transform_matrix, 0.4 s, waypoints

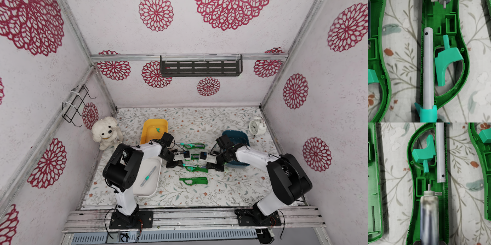R 247 -86 43, 2 56 -83, 99 -10 -5, 14. L 273 65 18, -8 -61 -79, -99 10 2, 12. Camera -121 56 880, 64 -1 -77, -2 -100 0
right matrix: 0.109 0.994 0.019 0.247 0.821 -0.101 0.561 -0.086 0.560 -0.046 -0.827 0.043; gripper: 0.014
left matrix: -0.067 -0.995 -0.075 0.273 -0.789 0.099 -0.607 0.065 0.611 0.019 -0.791 0.018; gripper: 0.012

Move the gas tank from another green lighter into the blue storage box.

right matrix: 0.086 0.995 0.040 0.249 0.818 -0.094 0.567 -0.086 0.568 -0.017 -0.823 0.057; gripper: 0.000
left matrix: -0.067 -0.995 -0.074 0.273 -0.789 0.098 -0.607 0.065 0.611 0.017 -0.792 0.019; gripper: 0.007
